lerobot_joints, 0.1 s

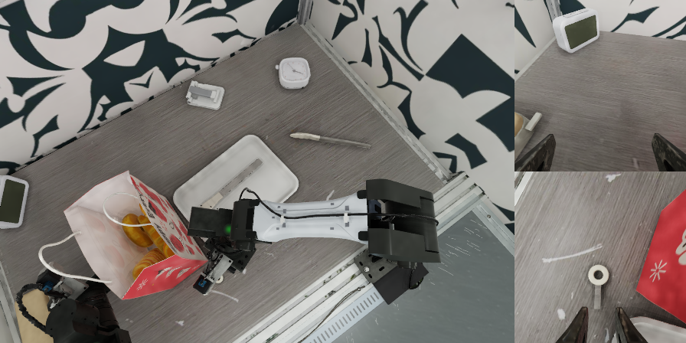R joints 52 114 77 -38 -26 -59, 204 70 44, -20 46 -87, 92 40 0, 27. L joints 5 92 21 46 -6 -4, 381 352 68, 89 17 -43, 20 -98 3, 92. Camera 157 0 756, 27 -17 -95, -55 -83 0
{"right_j1.pos": 51.5, "right_j2.pos": 113.9, "right_j3.pos": 77.5, "right_j4.pos": -37.8, "right_j5.pos": -25.9, "right_j6.pos": -58.9, "right_grip.pos": 29, "left_j1.pos": 4.6, "left_j2.pos": 91.8, "left_j3.pos": 20.7, "left_j4.pos": 46.0, "left_j5.pos": -5.7, "left_j6.pos": -4.3, "left_grip.pos": 100}

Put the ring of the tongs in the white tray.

{"right_j1.pos": 51.8, "right_j2.pos": 114.8, "right_j3.pos": 75.3, "right_j4.pos": -35.1, "right_j5.pos": -25.7, "right_j6.pos": -58.7, "right_grip.pos": 29, "left_j1.pos": 4.6, "left_j2.pos": 91.8, "left_j3.pos": 20.7, "left_j4.pos": 46.0, "left_j5.pos": -5.7, "left_j6.pos": -4.3, "left_grip.pos": 100}
